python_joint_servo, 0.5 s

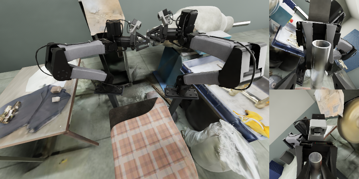R joints 23 46 35 10 -67 39, 150 -15 332, 0 100 0, 76 0 -65, 19. L joints -37 43 30 10 55 -41, 123 -7 298, -2 -100 -5, -72 -2 70, 66. Camera -415 -9 559, 62 11 -78, 11 -99 -5
right.servo_j([0.396, 0.797, 0.618, 0.168, -1.165, 0.681])
right.gripper.move(0.019)
left.servo_j([-0.638, 0.753, 0.516, 0.180, 0.955, -0.718])
left.gripper.move(0.066)

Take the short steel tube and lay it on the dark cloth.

right.servo_j([0.388, 0.796, 0.615, 0.171, -1.163, 0.679])
right.gripper.move(0.000)
left.servo_j([-0.647, 0.748, 0.505, 0.260, 0.928, -0.711])
